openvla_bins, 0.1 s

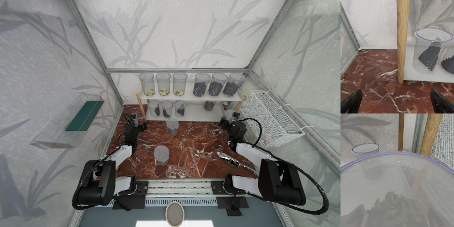R 436 44 769, 25 -57 78, 97 20 -17, 87. L -241 57 776, -4 -58 82, 100 -3 3, 93. Camera 802, 0 -64 -77

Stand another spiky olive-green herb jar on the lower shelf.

127 118 135 134 128 128 127 128 128 128 128 128 128 255
